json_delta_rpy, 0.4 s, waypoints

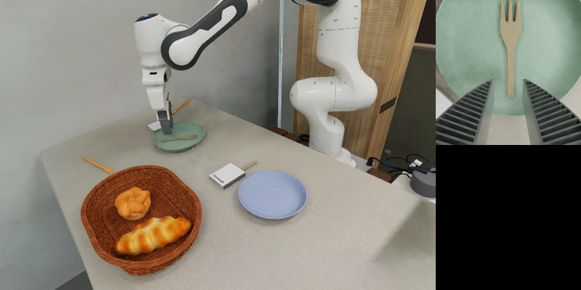R 413 -375 52, 3 -5 -100, 58 81 -3, 35. Camera 745 412 514, -47 -69 -56, -78 62 -11

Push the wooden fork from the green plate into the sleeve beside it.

{"arm": {"position": {"x": 0.5, "y": 2.9, "z": -5.6}, "rotation": {"roll": 0.8, "pitch": -0.9, "yaw": 0.1}, "grip": 0.41}}
